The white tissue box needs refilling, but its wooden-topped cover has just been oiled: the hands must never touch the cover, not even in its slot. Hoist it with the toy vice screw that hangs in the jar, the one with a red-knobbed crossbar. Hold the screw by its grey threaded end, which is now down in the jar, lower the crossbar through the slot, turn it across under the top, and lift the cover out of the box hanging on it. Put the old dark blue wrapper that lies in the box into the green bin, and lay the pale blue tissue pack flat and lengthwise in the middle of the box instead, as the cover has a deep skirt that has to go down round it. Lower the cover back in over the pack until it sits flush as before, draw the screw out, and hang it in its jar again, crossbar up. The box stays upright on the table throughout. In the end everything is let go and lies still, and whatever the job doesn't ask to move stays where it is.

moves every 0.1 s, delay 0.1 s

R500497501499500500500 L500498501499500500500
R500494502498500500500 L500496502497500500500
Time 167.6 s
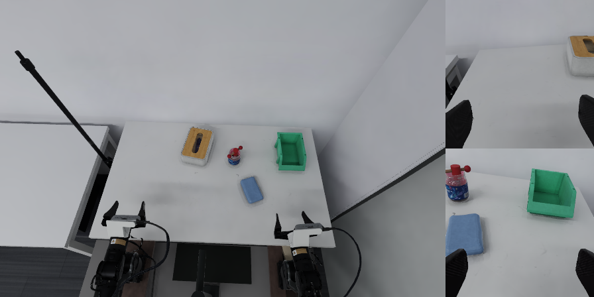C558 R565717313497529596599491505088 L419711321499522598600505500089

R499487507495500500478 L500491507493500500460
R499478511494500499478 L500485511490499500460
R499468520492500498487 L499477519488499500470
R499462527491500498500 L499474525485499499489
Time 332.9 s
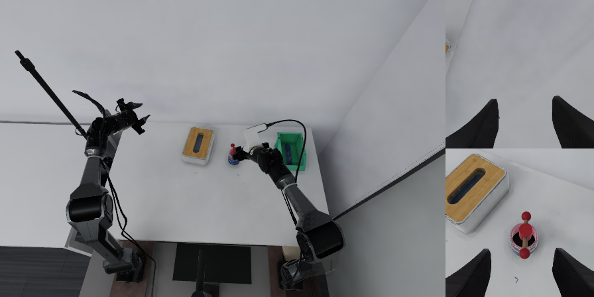C558 R522698373472571564592502538049 L423680406537548580448440560044

R503501499
R502502499
R503502499
R503502499
R502502499
R503502499
R503502499
R502502499
R502502499
R503502499
R503502499
R502502499
R503502499
R502502499
R502502499
R502502499
R502502499
R502502499
R502501500
R502501500
hold
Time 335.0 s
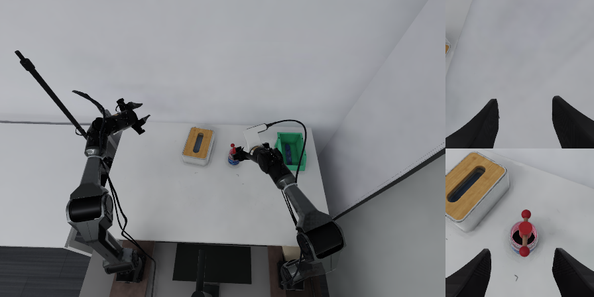C558 R523698373473572564592502538049 L423680406537548580448440560044

hold
hold
hold
hold
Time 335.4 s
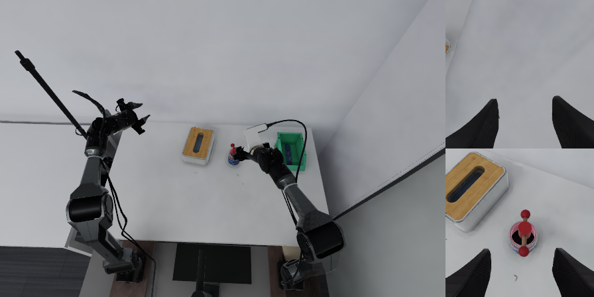C558 R523698373473572564593502538049 L423680406537548580448440560044

hold
hold
hold
hold
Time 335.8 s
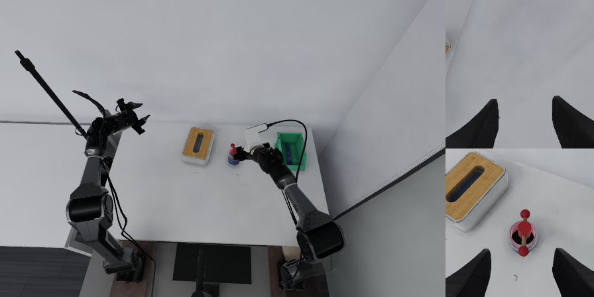C558 R523698373473572563593502538049 L423680406537548580448440560044

hold
hold
hold
hold
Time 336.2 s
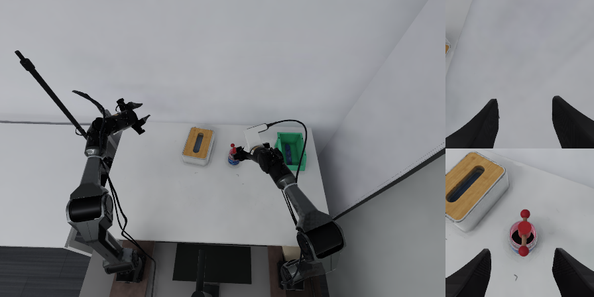C558 R523698373473572563593502538049 L423680406537548580448440560044

done
